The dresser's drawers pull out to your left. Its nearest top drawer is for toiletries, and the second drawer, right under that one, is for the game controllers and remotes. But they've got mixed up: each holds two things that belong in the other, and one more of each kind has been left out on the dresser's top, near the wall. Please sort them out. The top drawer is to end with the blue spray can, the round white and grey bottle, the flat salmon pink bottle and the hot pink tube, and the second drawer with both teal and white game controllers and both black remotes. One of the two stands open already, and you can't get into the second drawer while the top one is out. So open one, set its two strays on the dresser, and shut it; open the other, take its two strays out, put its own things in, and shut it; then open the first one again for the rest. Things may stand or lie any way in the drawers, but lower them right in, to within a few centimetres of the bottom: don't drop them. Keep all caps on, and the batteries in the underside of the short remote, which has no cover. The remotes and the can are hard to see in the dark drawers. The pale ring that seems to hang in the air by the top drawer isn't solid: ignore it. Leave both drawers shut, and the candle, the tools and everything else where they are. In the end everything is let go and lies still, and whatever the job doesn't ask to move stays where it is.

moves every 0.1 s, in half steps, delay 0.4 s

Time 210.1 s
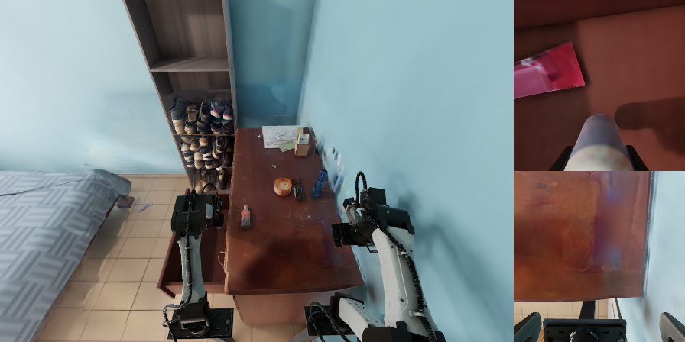C546 R582665334502597526600497504093 L447747389507594534599496489039

L495556468488500501490
L495552468488500501490
L496536474490500501490
L498516486
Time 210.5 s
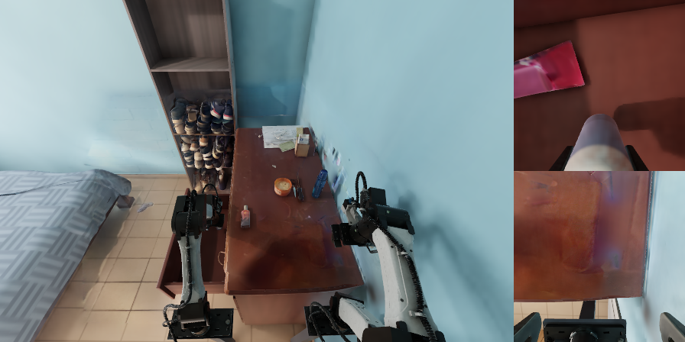C546 R582665334502597526600497504093 L447749389507594534599496489039

L500504494
L501502496
L501502496
L501502496
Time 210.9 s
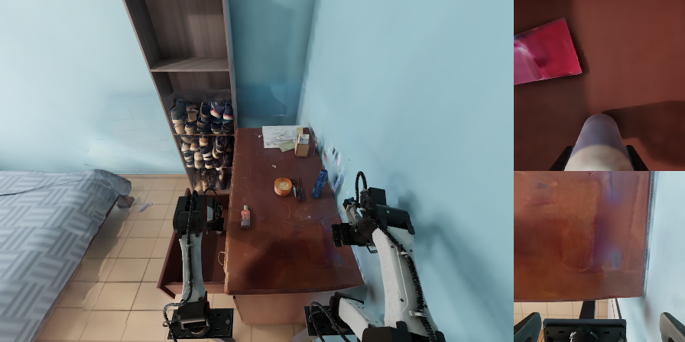C546 R582665334502597526600497504093 L446754386507595530599496490039

L501502496
L501500496
L501500496
hold
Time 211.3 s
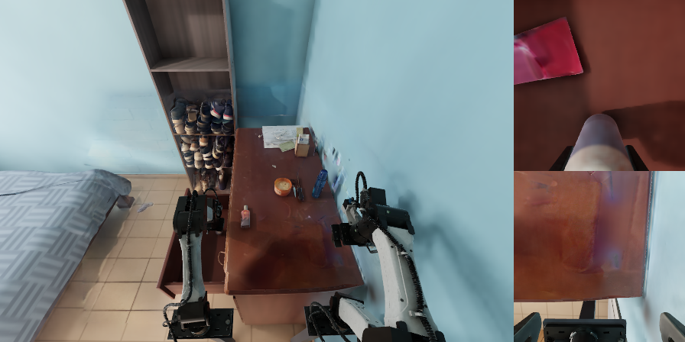C546 R582665334502597526600497504093 L446754386506595530599497489039

hold
hold
hold
L499506502
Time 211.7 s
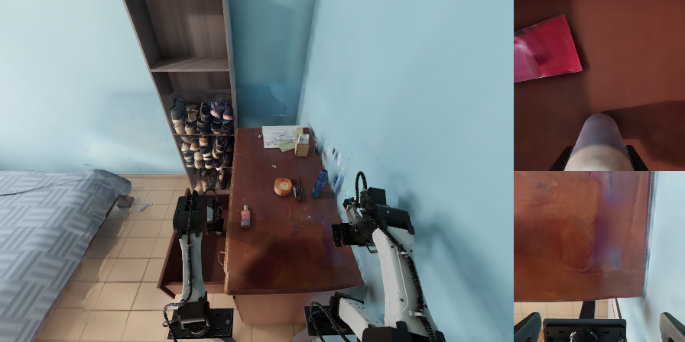C546 R582665334502597526600497504093 L446754385507595530599497489039

L499512504502500501490
L499512504502500501540
L499510504502500501540
L501510502500500500528
L503512495498500499505
L502514493
L502514491
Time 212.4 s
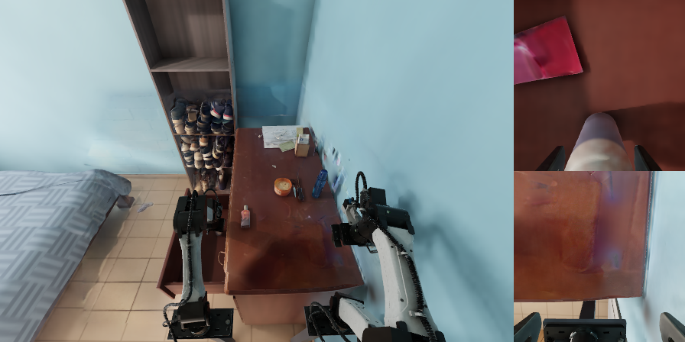C546 R582665334502597526600497504093 L446754387506595532599497489078

L502514491
L502512493
R505496524510506499493 L502492479494500500500
R507492546520510498493 L502470466489502499500
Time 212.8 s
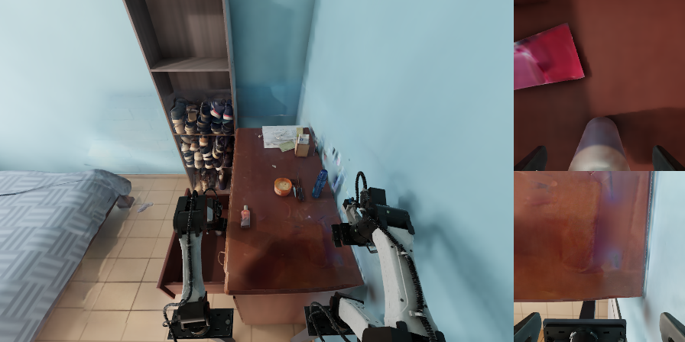C546 R582665334502597526600497504093 L446755387506594532599497489082

R507492575532516497490 L502444458489502499500
R507494600542518494494 L502414458491502498500
R506498590538516495500 L500408479
R498502592542516494500 L500400479500502500500
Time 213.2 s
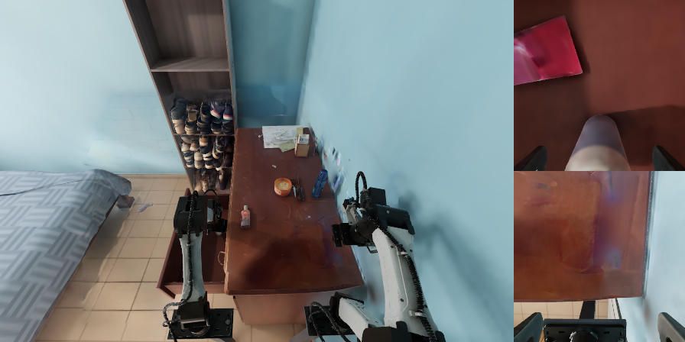C546 R582665335502596527600497503086 L446756385506595530599497489082

R493504596546516495500 L504406463493502498500
R487504591544514495500 L506416448489502497500
R492492588549516496500 L504408449487498498500
R496480587553518495500 L504404451486496496500
